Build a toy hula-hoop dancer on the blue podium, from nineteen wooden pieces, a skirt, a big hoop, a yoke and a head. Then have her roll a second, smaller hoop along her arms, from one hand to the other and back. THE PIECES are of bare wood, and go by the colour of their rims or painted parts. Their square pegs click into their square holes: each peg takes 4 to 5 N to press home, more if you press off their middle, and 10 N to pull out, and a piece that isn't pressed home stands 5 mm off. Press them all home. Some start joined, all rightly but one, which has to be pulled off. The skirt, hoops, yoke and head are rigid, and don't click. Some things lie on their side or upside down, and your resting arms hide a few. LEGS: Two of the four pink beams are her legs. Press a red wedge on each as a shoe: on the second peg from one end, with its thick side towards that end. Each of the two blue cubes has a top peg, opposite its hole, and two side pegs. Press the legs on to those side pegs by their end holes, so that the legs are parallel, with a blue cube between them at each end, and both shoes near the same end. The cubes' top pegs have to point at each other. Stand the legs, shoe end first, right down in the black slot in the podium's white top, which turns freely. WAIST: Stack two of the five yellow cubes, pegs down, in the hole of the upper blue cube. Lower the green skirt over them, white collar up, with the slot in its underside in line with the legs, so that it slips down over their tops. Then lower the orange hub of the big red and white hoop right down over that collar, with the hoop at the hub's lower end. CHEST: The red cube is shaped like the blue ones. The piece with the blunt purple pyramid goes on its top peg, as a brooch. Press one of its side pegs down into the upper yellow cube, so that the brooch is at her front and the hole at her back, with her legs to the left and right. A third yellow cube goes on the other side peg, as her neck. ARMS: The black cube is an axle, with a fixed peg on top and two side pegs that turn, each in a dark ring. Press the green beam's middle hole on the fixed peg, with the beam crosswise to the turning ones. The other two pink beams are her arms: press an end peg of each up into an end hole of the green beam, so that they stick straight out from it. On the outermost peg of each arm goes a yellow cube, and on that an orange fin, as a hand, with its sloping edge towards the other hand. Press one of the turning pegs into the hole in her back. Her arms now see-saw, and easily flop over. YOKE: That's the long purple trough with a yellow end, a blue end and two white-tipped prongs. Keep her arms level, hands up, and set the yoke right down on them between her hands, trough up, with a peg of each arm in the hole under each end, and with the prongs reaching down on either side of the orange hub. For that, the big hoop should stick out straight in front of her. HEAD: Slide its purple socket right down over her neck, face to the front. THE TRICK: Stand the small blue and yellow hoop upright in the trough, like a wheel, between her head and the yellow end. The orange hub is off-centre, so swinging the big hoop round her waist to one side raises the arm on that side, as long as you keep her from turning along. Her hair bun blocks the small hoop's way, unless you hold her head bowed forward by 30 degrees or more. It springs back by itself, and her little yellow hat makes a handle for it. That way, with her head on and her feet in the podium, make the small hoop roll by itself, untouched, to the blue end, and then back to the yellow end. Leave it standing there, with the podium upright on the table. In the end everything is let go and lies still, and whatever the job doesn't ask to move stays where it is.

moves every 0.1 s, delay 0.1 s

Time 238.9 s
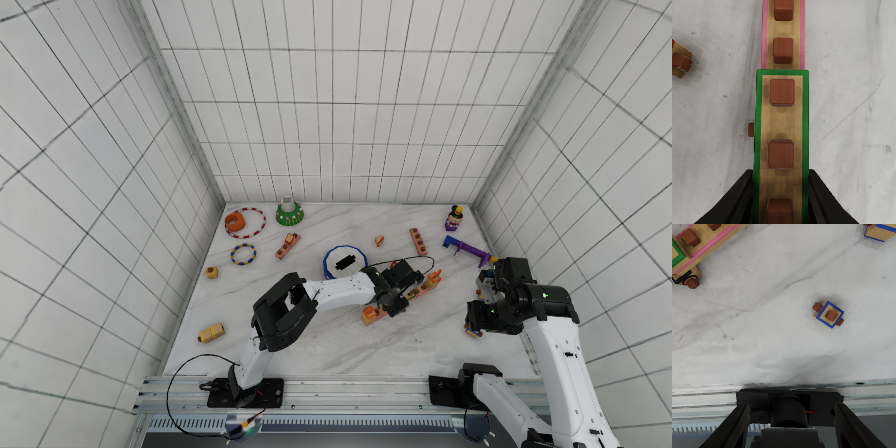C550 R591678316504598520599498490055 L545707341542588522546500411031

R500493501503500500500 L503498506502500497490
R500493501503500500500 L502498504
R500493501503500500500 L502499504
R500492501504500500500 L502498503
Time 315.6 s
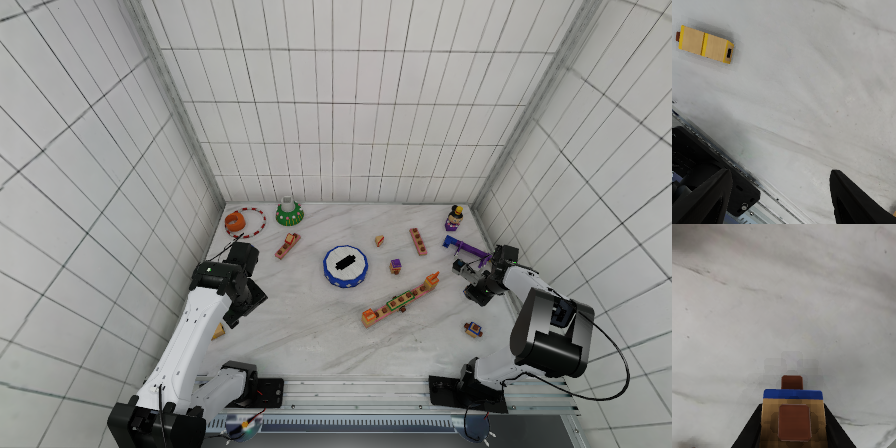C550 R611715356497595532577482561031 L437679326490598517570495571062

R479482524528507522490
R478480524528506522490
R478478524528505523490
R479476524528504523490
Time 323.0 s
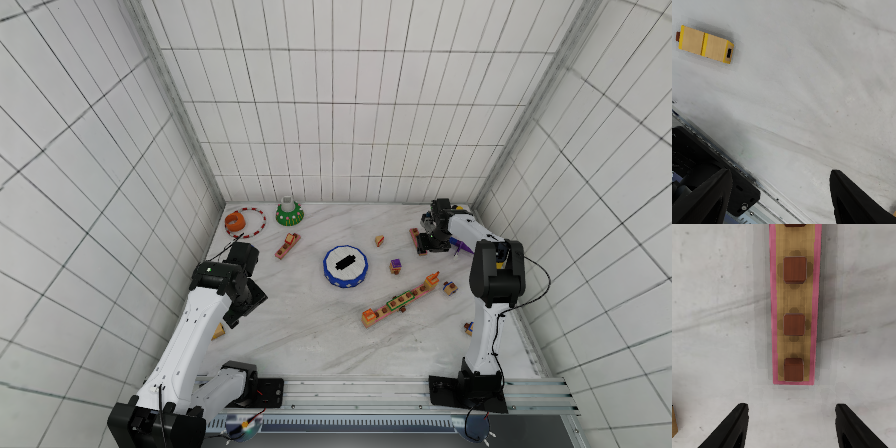C550 R583715399497597522599501511056 L437679326490598517570495571062

R499492512505499498500
R498492511505499498500
R499492511504499498500
R499492510504499498500
R498492510504499498500
R498492510504498498500
R499492510504498498500
R498492510504498498500
R498492510504498498500
R499492510504498498500
R499497512504498498500
R498502513504498497500
R498507515504498497500
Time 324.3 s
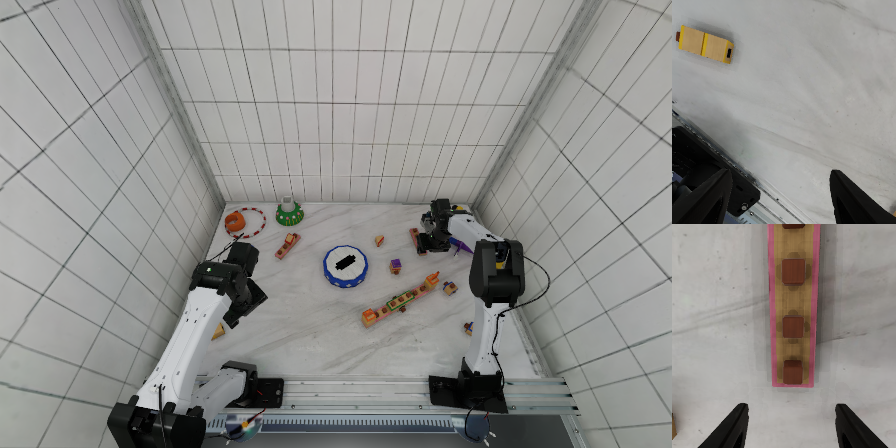C550 R583715399497597522599501510056 L437679326490598517570495571062

R498508515505498498500
R498507515505498498500
R498505514505498498500
R498503512504498498500
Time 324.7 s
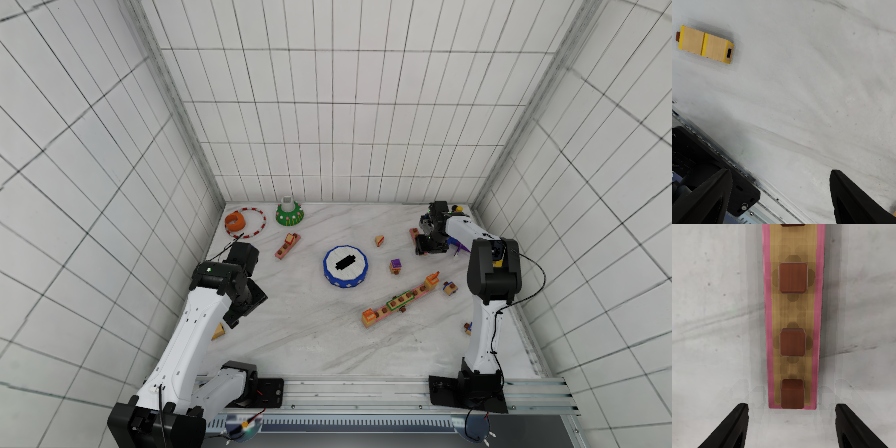C550 R583719400497597522599501510056 L437679326490598517570495571062

R498503510504498498500
R498503510504498498500
R498505510504498498500
R498506510503498498500
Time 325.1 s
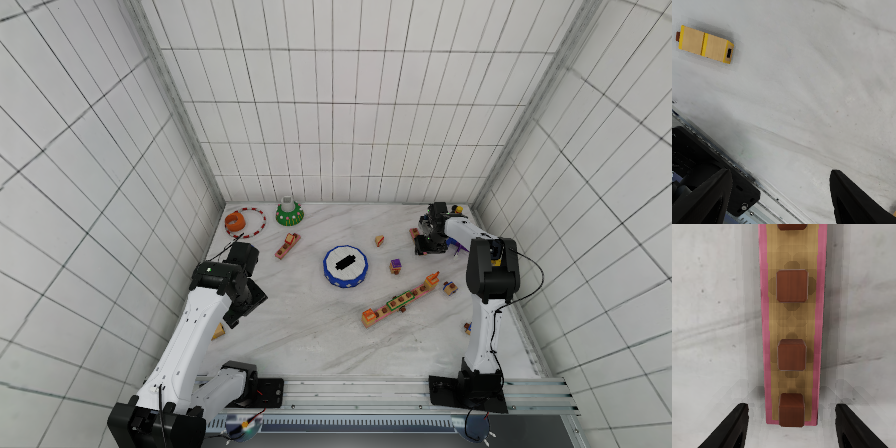C550 R583721402497597524599501510056 L437679326490598517570495571062

R498504509503498498500
R498501508503498498500
R498499508503498497500
R498499507503499497500
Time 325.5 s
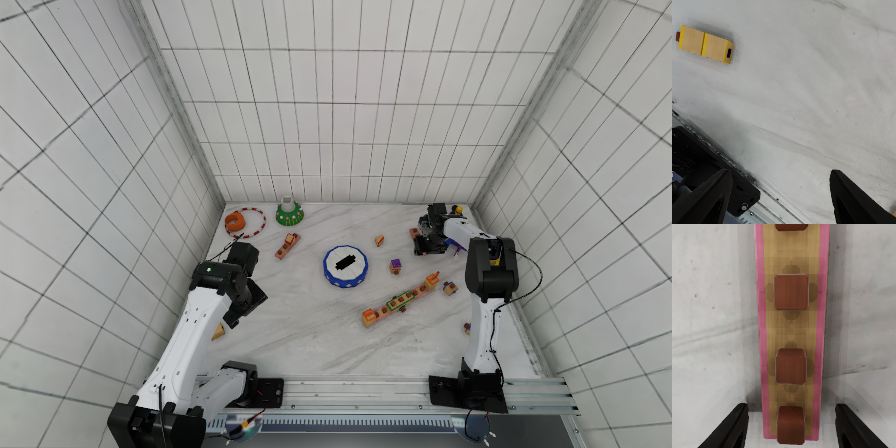C550 R583723402497597524599501510056 L437679326490598517570495571062

R498499507502499498500
R498499507502498498500
R498499506502498498500
R499499506502498498500
R499499506502498498500
R499499506502498498500
R499499506502498498500
R499499506502498498500
R498499506502499498500
R499499506502499498500
R499499505
R499499505
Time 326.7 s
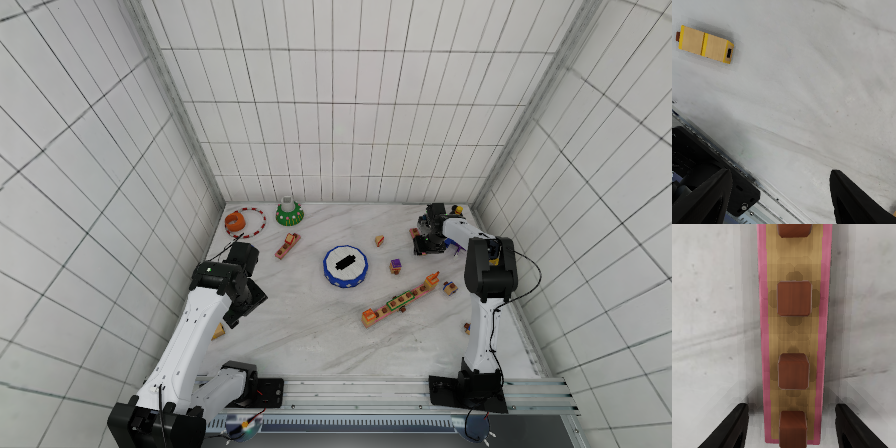C550 R583723403498597525599499511056 L437679326490598517570495571062

R499499504
R499499504
R499499504
R499499504
R499499504
R499499503
R499499503
R499499503
R500499503
R500499503
R499499503
R499499502
R500499502
R500499502
R500499502
R499499502
R499499502
R499499502501499500460
R499499502501499500460
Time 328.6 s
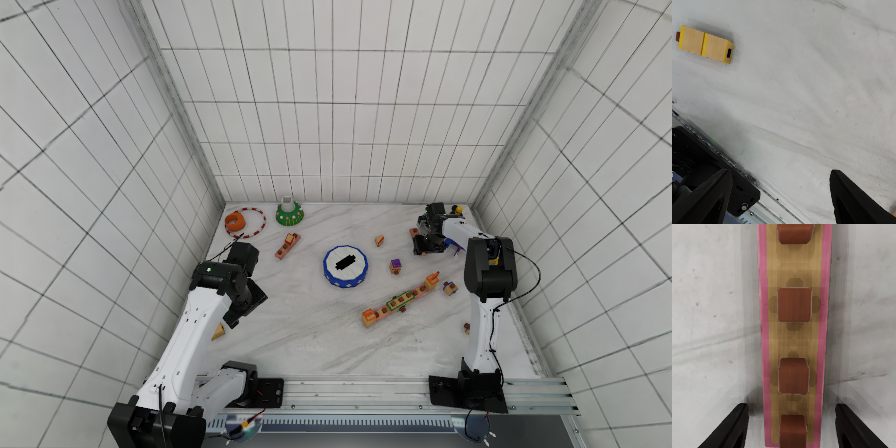C550 R583723404499597525599498511047 L437679326490598517570495571062

R499499501501499500463
R499498501500499500470
R499498501500499500470
R499499501500499500470
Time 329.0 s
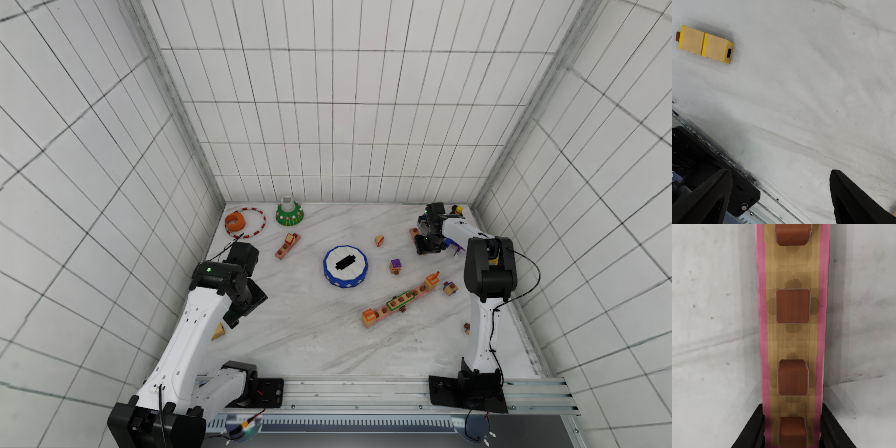C550 R583723404499597526599498511031 L437679326490598517570495571062

hold
hold
R499498500
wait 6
R499492500 L506501502502503500500
R499485500 L512501504503506500500
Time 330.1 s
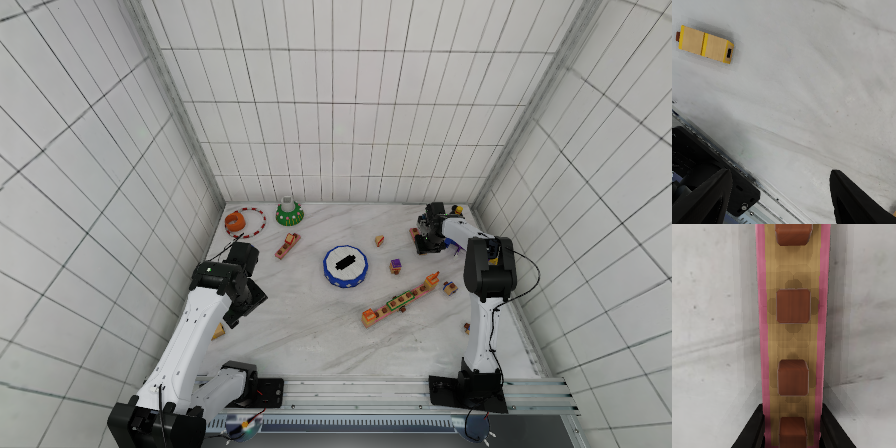C550 R583723404499597526599498511031 L437679326490598517570495571062

R501475499 L520503507504510500500
R504467498 L526504509505512500500
R507463490501498500490 L532505512507514500500
R510459484502497500490 L535505514508515501500
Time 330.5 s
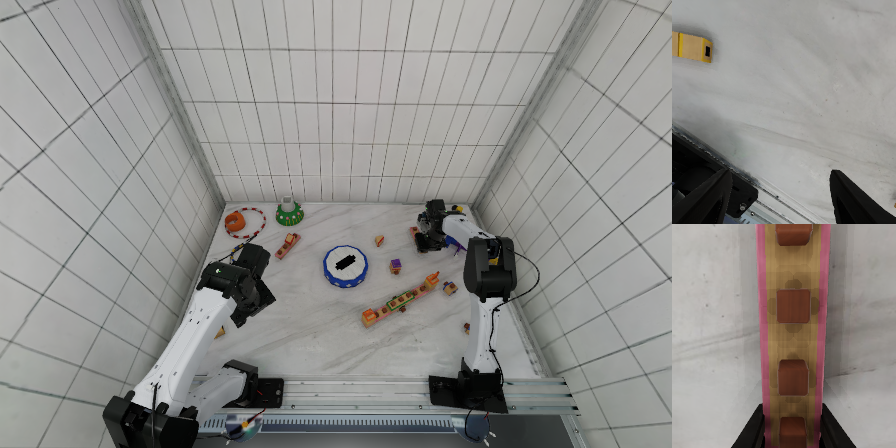C550 R583720404499597523599498512031 L444680327493598521579493561062

R513457473503494501490 L538506516509516501500
R517458465503492501490 L540506518509516501500
R516468470502494501490 L528505515508510500500
R516475469502493501490 L528504515508510500500
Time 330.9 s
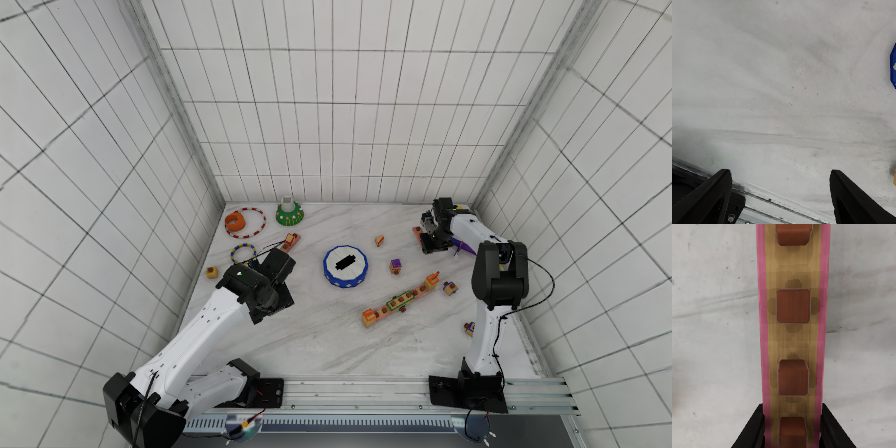C550 R584712398498597523598497518031 L455681329497596527589490545062

R515479466502491501490 L530504514508511500500
R514481464501491501490 L531504513508512500500
R516476464503490501490 L534504513508513500500
R516475463505489501490 L534504514509513500500
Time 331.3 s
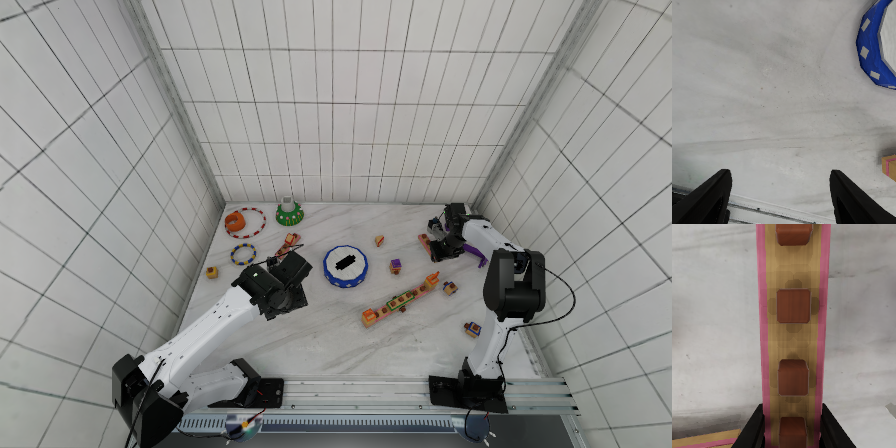C550 R589709387497598520597498525031 L465682331502594533594487532062

R514479461504489501490 L534504514509514500500
R514481460504489502490 L538504514510516500500
R512482461504488502490 L542503514511517499500
R510486466503490502490 L537503513510515500500
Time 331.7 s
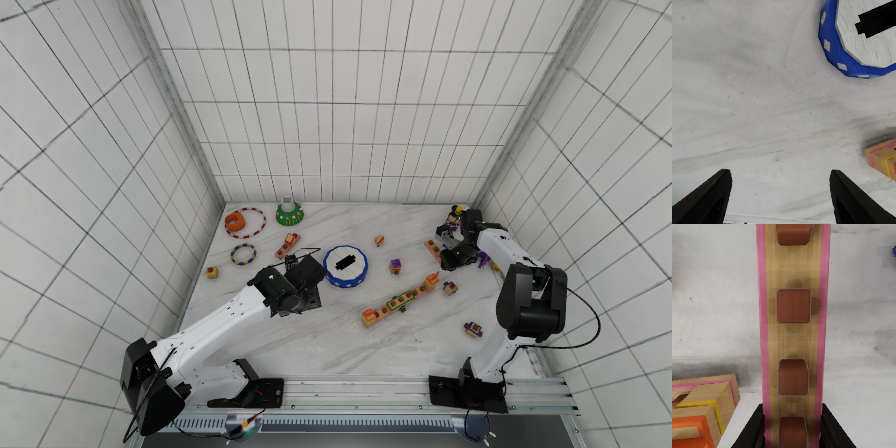C550 R594704375494597522593498536031 L476684334509592539598484515062

R507490471503491502490 L539503513510516499500
R505495474503492502490 L541503514511517499500
R503498477503494502490 L538502512510515499500
R503499483503496501490 L541502511510516499500
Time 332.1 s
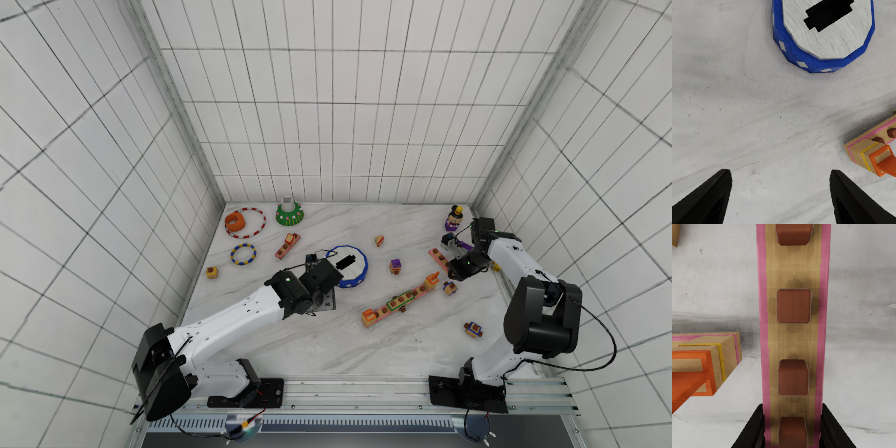C550 R596703366491598520590499544031 L487685335516589543599483498062

R502500489504497501490 L544501512511517499500
R501501493504498502490 L541500511511516498500
R502500496505499502490 L545498511512517497500
R501498498505500501490 L548495512513518496500
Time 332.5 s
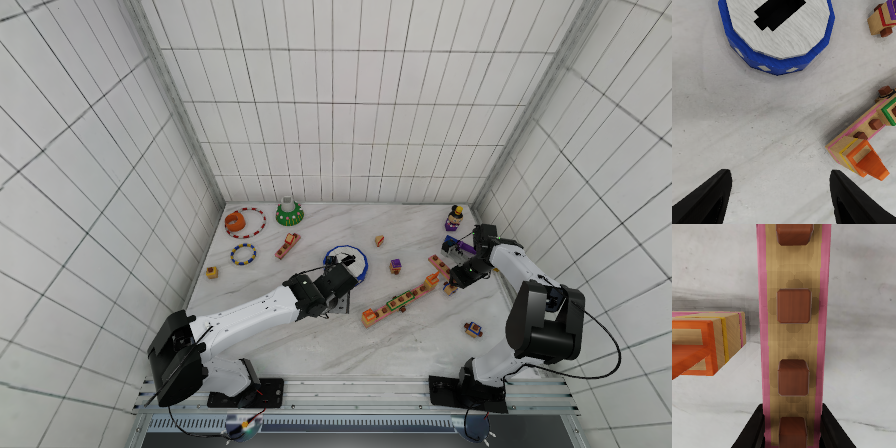C550 R597705362490598519588500547031 L498688337522586545597484482062

R501497500505500501490 L545495510511516496500
R501495499505501501490 L548495511512517496500
R501494499505501501490 L552491511513518494500
R500494498504501502490 L550489510512516494500
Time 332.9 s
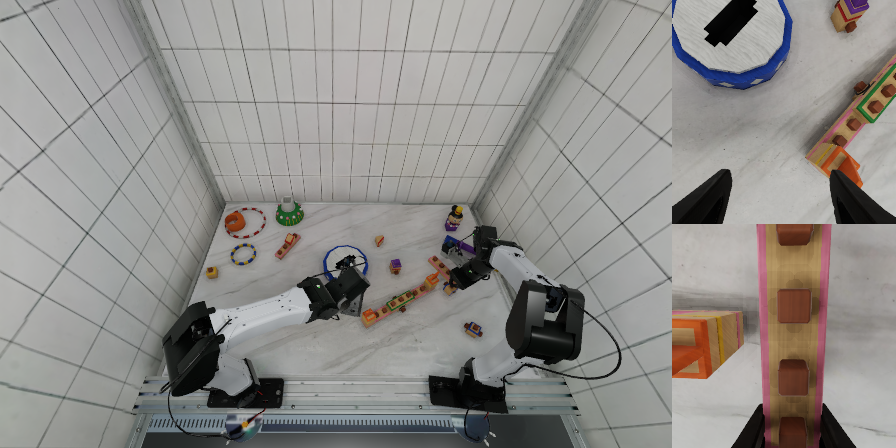C550 R597707362490598520588499548031 L508691338530583547593486466062

R500493499504501502490 L552490508512517494500
R500492499504501501490 L555490507513518493500
R501492499504501501490 L551490506512517493500
R501492499504502501490 L554491505512518493500
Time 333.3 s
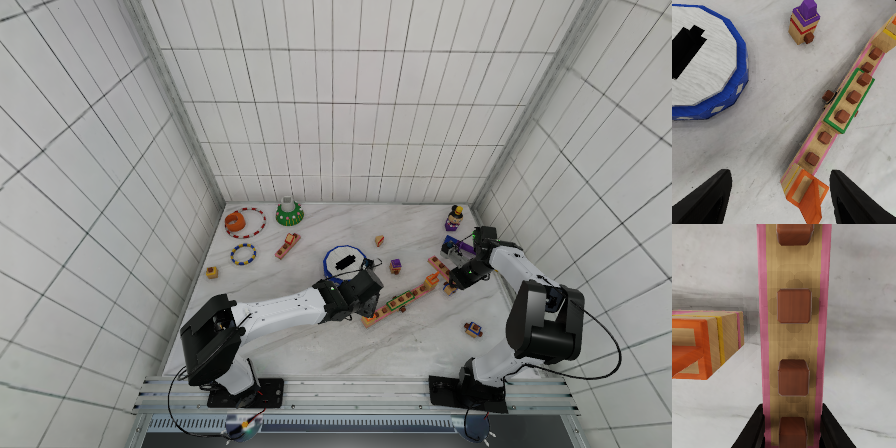C550 R597707362490598520588499548031 L520692339538579549587488451062

R501493499504501501490 L557489505512519492500
R501492499504502501490 L554488504511518492500
R501492499504502501490 L555489502511519492500
R501492499504502501490 L557489501512520491500
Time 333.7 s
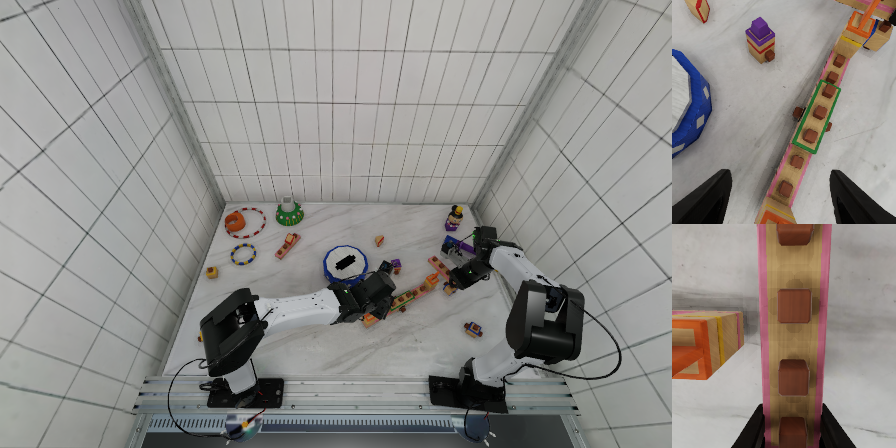C550 R597707362490598520588499548031 L531694340547574548578491438062

R501492499504502501490 L554489500511518491500
R501493499504502501490 L555490498512519491500
R501494499503501501490 L553488498511518491500
R500497499 L551487498511517491500
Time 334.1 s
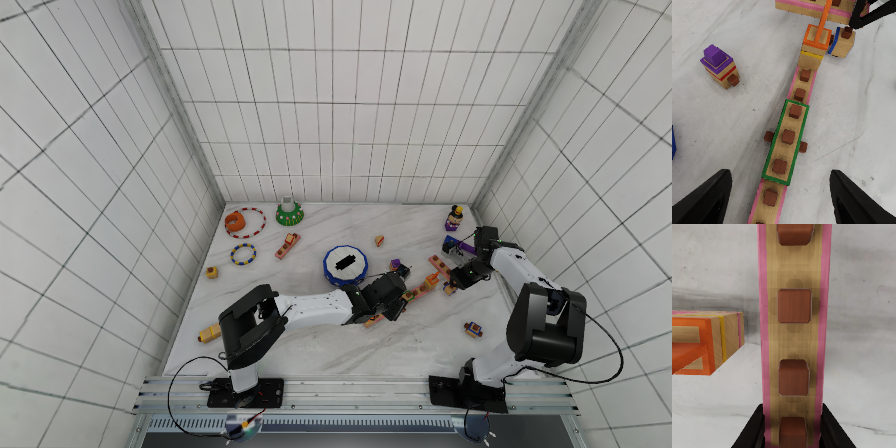C550 R597705362490597522588498548031 L543696340556569546567494426062

L540487498509513492500
L535487497508512492500
L533487497507511492500
L533488497507511493500
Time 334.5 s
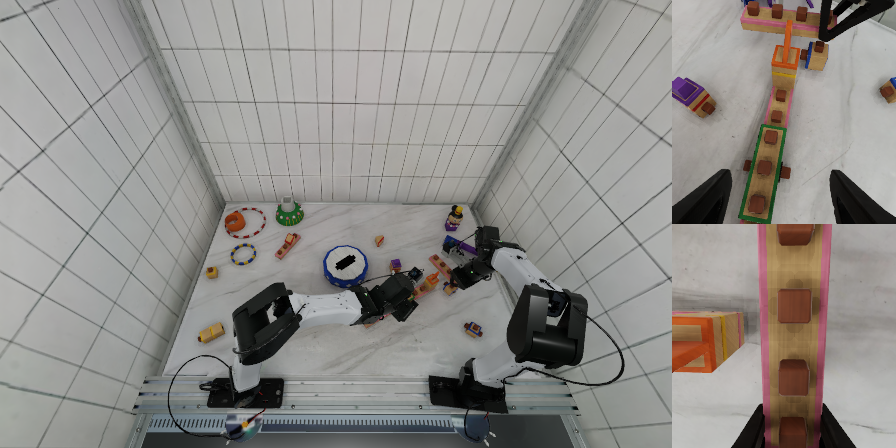C550 R597705362490597523588498548031 L550696340562565544560498420062

L531489497506510493500
L528490496506509493500
L524489496505507493500
L523490496505507494500
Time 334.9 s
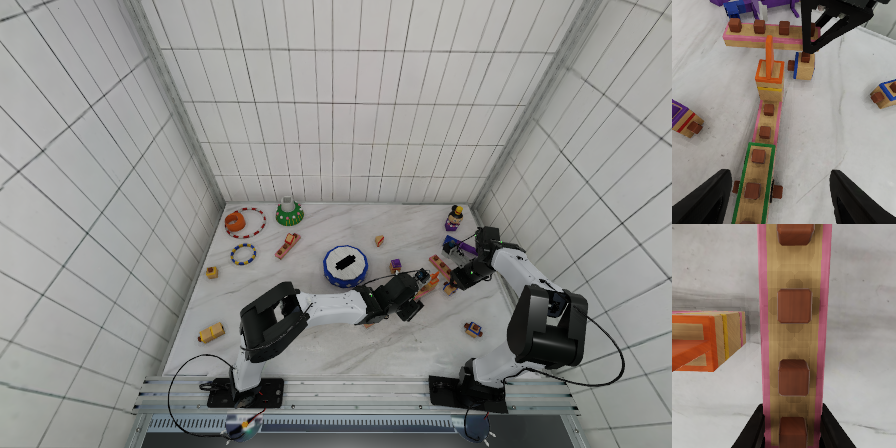C550 R597705362490597523588498548031 L556696340566562542554500416062

L524489496505507494500
L525489497505507493500
L523490496504507494500
L520490496503506494500
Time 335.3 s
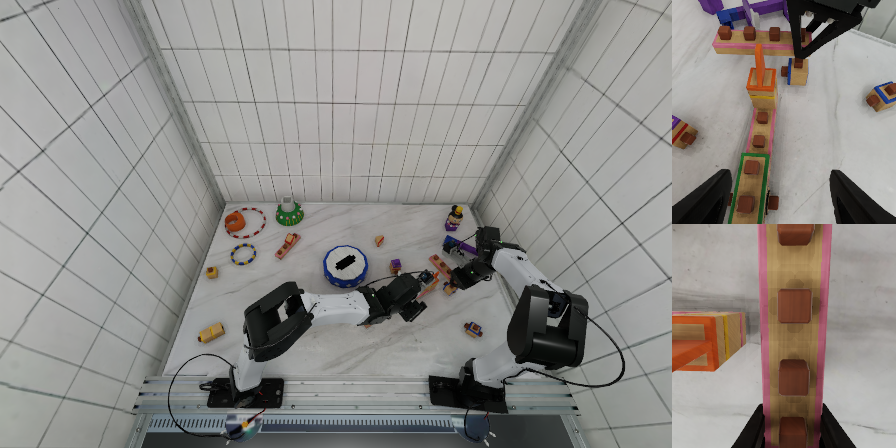C550 R597705362490597523588498548031 L558696340568561542551501414062

L517489496503505494500
L516489496503504494500
L515490496502504495500
L514490496502504495500
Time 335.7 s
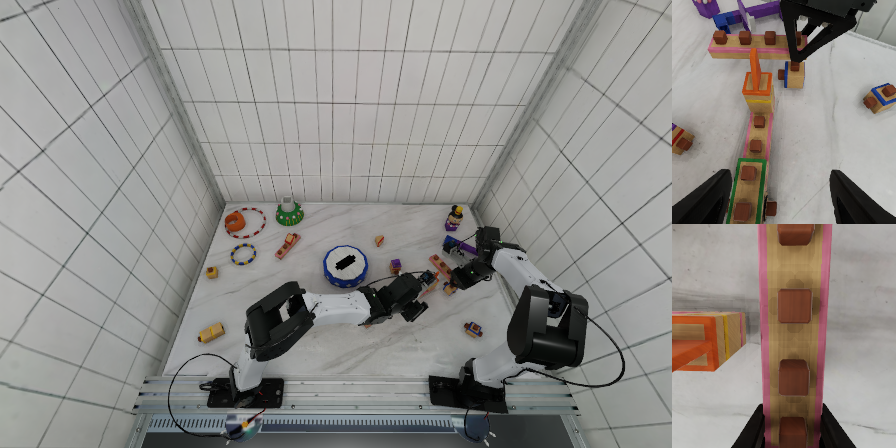C550 R597705362490597523588498548031 L559696340569560541550502414062

L514490497502504495500
L514491496502504495500
L514491497502504495500
L514491497502504495500
L514491497502504495500
L513491497502503495500
L513491497502503495500
L512492497502503496500
L511493498502503496500
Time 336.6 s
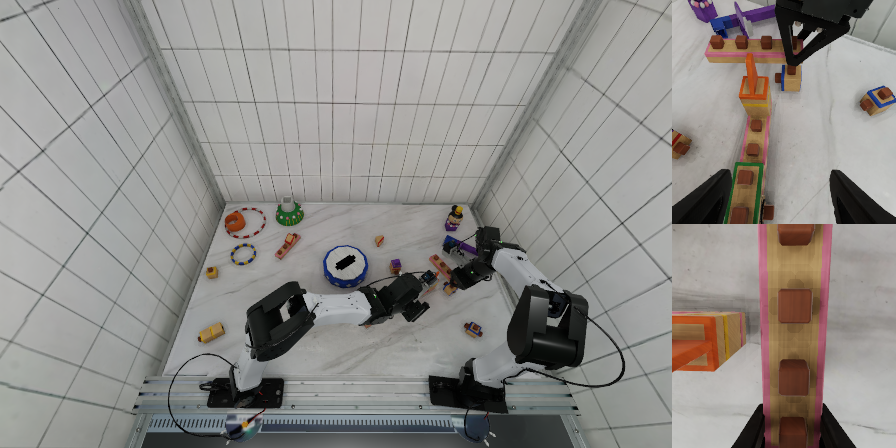C550 R597705362490597523588498548031 L560696340570559540549501413062

L510493498502503496500
L509494498501502497500
L509494498501502497500
L509495498501502497500
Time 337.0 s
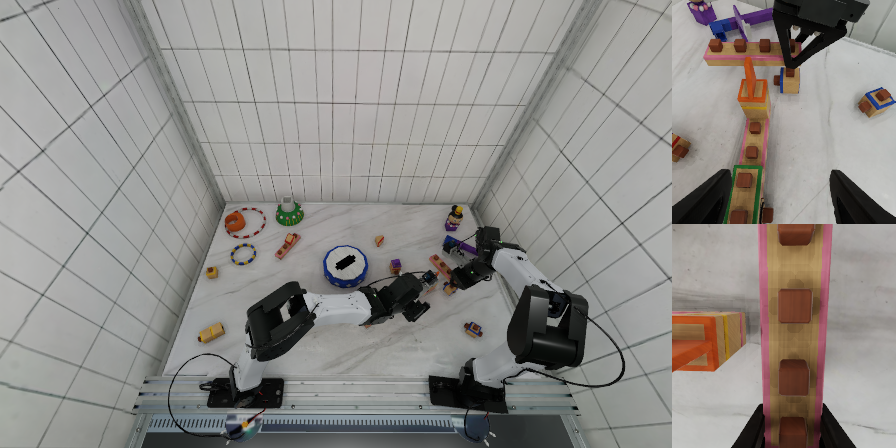C550 R597705362490597523588498548031 L561695340570558540549501413062

L508495498501502497500
L508496497501502497500
L508496497501502497500
L508496497501502497500
L508496497501502497500
L508496497501502497500
L507496498501502498500
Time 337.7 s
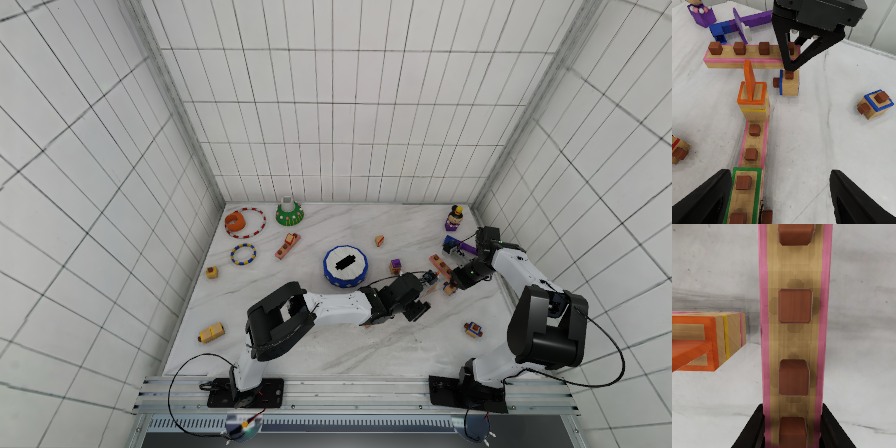C550 R597705362490597523588498548031 L561695339571558540548501413062

L505496499
L503496500
L502497500
L501498500
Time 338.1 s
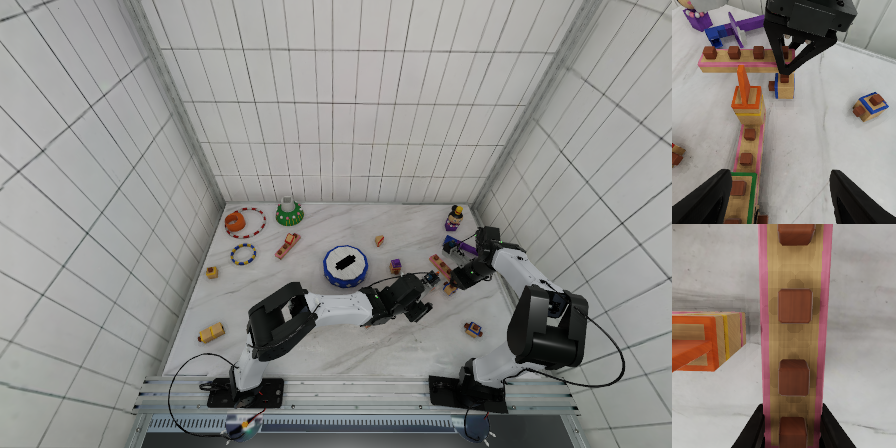C550 R597705362490597523588498548031 L562694339572557540547501412062

L501498500
L501498500
L501498500
L501498500
L501498500
L501498500
L501498500
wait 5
R501503500
R501506499501501500490
R501508500
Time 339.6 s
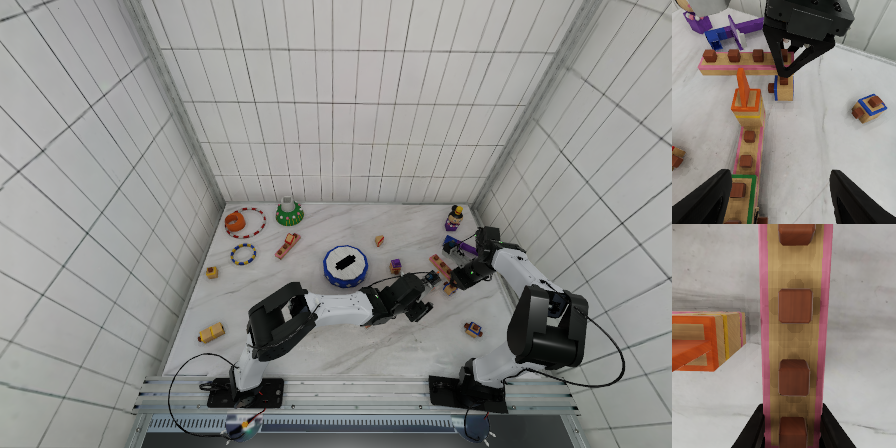C550 R597705362490597523588498547031 L563694339573556540547501412062

R501507500
R501503503
R501502504
R501502503
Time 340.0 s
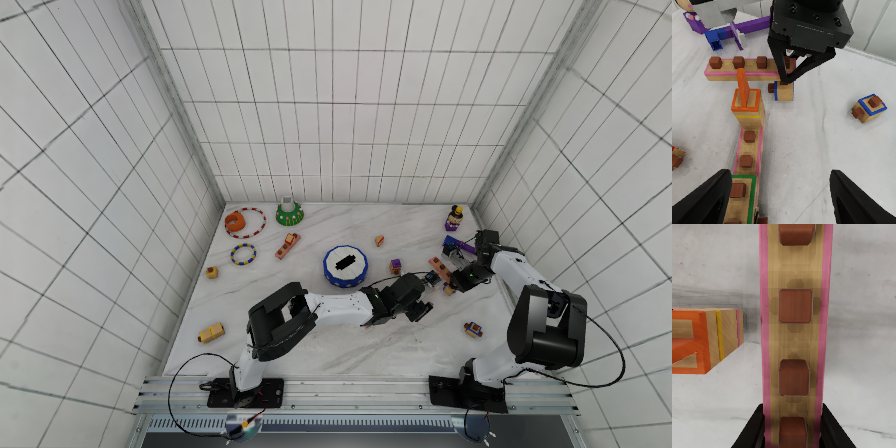C550 R597708361490597523588498547031 L563694339573556540547501412062

R501503502
R500503501
R500503501
R500503501
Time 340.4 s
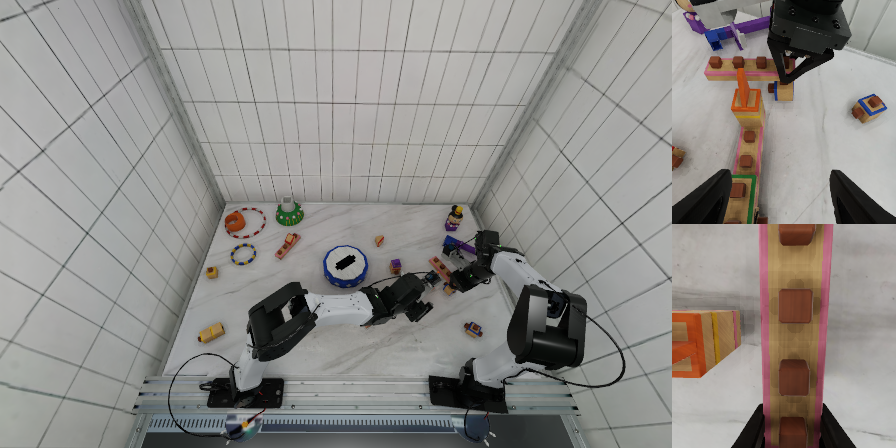C550 R597708361490597524588498547031 L563694339573556540547501412062

R500503501
R500503501
R500502501
hold
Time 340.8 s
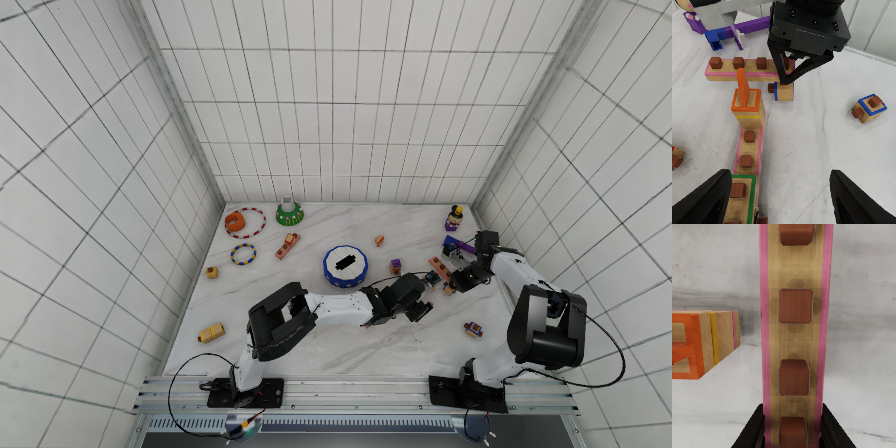C550 R597708361490596524588497547031 L563694339573556540547501412062

hold
hold
hold
hold
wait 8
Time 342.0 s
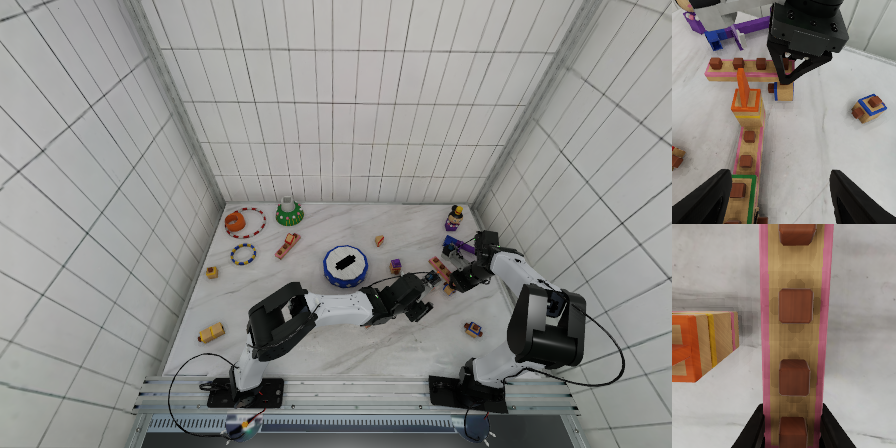C550 R597709361490597524588497547031 L563694339573556540547501412062

hold
R500500500
R499501500
R499502499
R499502499
R499503499
R499503499499500501490
R499504498
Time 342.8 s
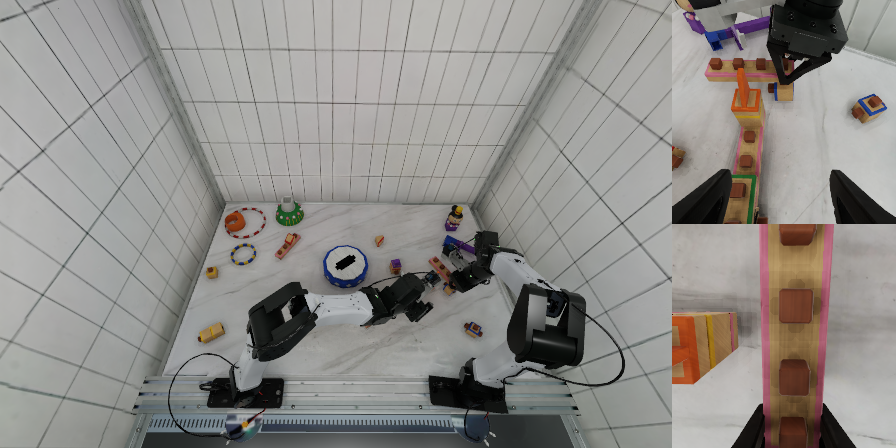C550 R597709362490596524588497547031 L563694339573556540547501412062

R499505498498500501490
R499505498499500500490
R499506499501499500490
R500512495499499500490
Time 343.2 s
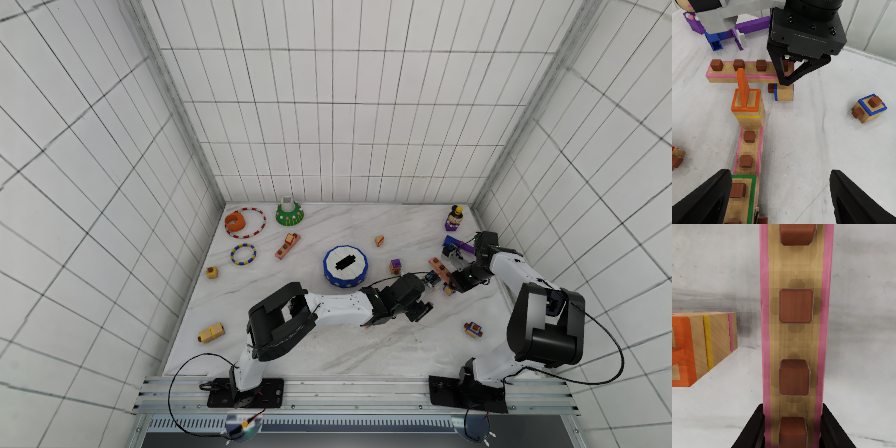C550 R597709362489596524588498547031 L563694339573556540547501412062

R500520490496499499490
R501523484493500498490
R502526478489500498490
R504526475488500496490
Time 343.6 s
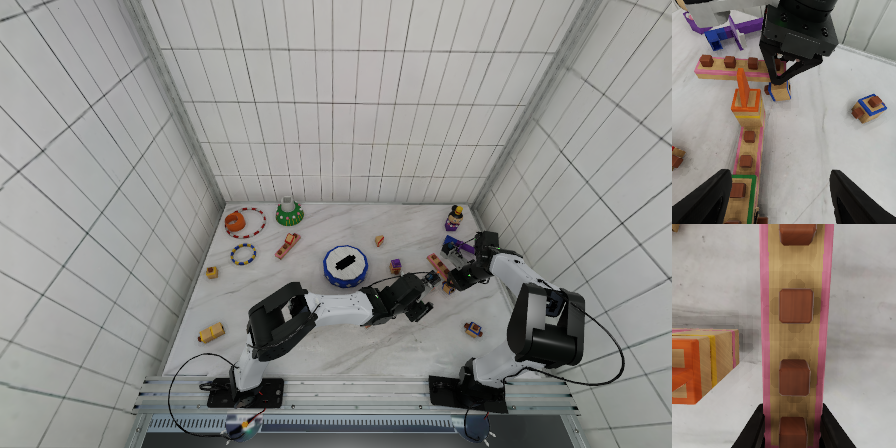C550 R596709365486594530588498548031 L563694339573556540547501412062

R504525472486501496490
R504521475487500496490
R501515481490500497490
R501515481490499498490
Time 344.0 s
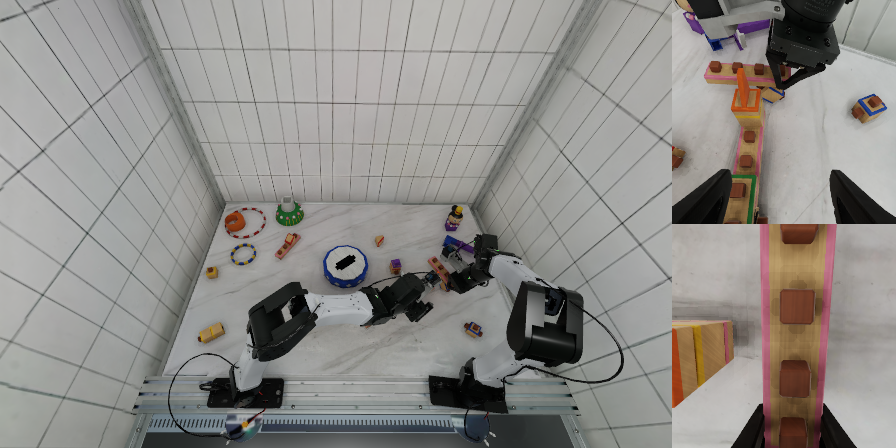C550 R597712363487595527588498547031 L563694339573556540547501412062

R501515481491500498490
R501503488494499498490
R500491496498499498490
R500491496498499498490
R501492497499499497490
R502495499
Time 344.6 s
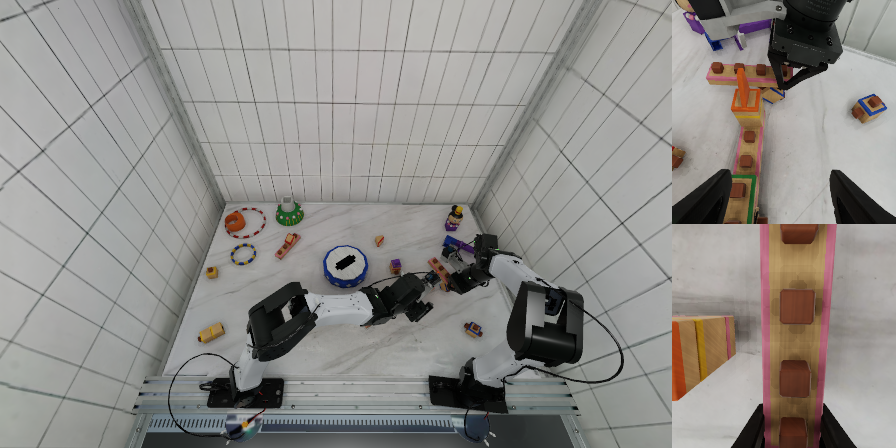C550 R597712362488596525588499547031 L563694339573556540547501412062

R502498500
R502501501
hold
hold
hold
